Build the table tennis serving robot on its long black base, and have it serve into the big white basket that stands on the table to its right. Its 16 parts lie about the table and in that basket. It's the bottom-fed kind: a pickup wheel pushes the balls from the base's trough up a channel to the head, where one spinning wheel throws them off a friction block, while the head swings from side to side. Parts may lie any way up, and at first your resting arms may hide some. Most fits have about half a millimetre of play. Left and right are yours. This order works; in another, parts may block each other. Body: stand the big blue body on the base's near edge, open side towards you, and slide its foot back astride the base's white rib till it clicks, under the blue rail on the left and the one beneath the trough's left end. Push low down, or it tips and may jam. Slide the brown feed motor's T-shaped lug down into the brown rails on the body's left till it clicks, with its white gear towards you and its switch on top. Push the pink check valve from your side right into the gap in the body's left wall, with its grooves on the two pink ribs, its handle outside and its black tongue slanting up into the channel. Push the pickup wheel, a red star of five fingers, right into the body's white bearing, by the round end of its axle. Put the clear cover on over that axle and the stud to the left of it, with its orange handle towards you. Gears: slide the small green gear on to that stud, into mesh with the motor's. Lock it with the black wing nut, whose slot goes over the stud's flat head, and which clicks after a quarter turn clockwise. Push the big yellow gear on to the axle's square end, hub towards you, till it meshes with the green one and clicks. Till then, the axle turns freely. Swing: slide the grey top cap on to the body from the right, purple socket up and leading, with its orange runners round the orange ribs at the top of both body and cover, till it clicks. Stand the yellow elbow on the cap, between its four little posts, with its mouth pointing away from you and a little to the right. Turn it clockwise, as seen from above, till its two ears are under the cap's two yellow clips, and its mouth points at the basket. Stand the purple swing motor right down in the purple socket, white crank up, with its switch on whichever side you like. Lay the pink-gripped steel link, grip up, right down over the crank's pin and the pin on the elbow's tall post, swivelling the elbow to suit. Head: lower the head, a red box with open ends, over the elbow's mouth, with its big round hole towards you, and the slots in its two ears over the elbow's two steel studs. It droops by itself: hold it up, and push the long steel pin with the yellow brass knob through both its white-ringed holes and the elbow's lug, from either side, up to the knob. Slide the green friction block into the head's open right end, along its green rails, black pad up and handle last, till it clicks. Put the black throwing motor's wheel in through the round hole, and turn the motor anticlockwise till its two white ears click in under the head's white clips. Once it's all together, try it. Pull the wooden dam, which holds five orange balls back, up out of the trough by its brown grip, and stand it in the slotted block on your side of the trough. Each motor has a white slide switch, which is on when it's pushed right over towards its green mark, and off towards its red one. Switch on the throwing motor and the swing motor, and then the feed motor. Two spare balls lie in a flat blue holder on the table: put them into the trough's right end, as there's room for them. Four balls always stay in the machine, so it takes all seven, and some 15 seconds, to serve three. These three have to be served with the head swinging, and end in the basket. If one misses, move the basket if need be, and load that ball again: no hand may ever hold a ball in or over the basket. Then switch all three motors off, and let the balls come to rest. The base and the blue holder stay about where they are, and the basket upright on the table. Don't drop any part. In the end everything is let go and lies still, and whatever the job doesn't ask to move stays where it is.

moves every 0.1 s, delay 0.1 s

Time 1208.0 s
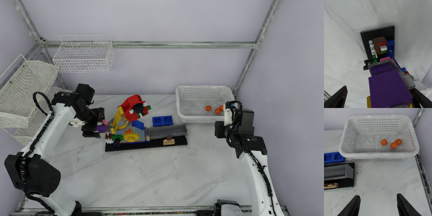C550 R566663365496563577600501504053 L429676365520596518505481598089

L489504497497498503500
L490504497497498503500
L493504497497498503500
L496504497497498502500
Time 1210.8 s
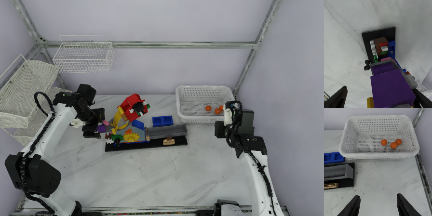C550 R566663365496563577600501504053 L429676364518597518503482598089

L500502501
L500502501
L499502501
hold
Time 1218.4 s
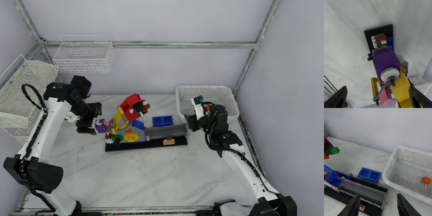C550 R528659378455537581587499549053 L428664361517597517510482598089

R454490498513483504500 L489487494509517505500
R454489496513483504500 L489485492510519506500
R457489495513484504500 L489487492509518506500
R456489491513484504500 L488489492509518507500
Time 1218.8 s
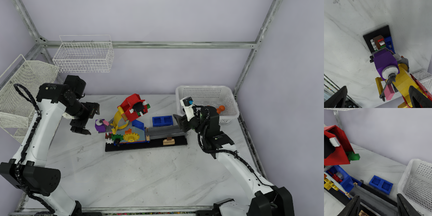C550 R515657377441528576578496562053 L425661360517597520525476594089

R456489488514483505500 L487490492509519507500
R459490487513484504500 L488491493509518507500
R458490486513484505500 L488489493509518507500
R457489486513485505500 L489489494510518508500
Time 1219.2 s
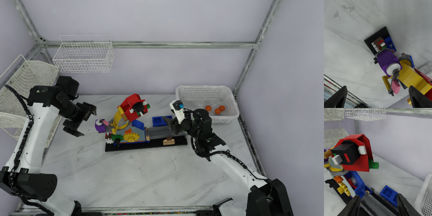C550 R502655373429518568568492573053 L422658357515596523541472587089

R456490485513485505500 L489490494509518508500
R456492491511487504500 L487490492510520510500
R458493498510490504500 L486489492511522511500
R471493501507494503500 L485491491512524513500
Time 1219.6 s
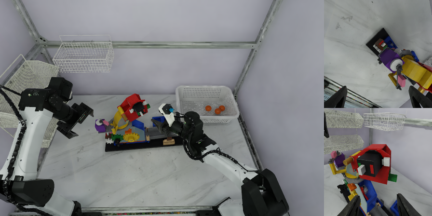C550 R489655369419510558557488581053 L419655354514595527557470577089

R483487502507497503500 L485493492513525514500
R494479502507499504500 L485497493513526515500
R496479502507499504500 L485499496514526515500
R496483501505499503500 L485501498514526515505
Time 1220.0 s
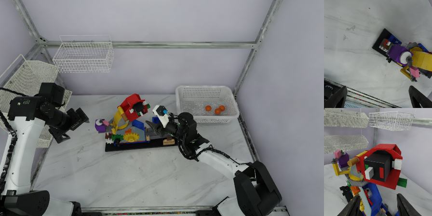C550 R484656369417508556554487583053 L414655347510595531577473557089

R497486501504499502500 L486501500515526516505
R497487501504499502500 L486502501515526517500
R497487501504499502500 L487502502515526517500
R497488501504499502500 L487501503515524517500
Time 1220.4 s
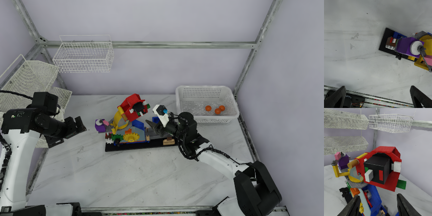C550 R484656369417508556554486583053 L411658343506593535590479539093

R497488501504499502500 L488500504514522516500
R497488501504499502500 L490499506513519514500
R497488501504499502500 L492497509511513511500
R497488501504499502500 L493497510510511510500
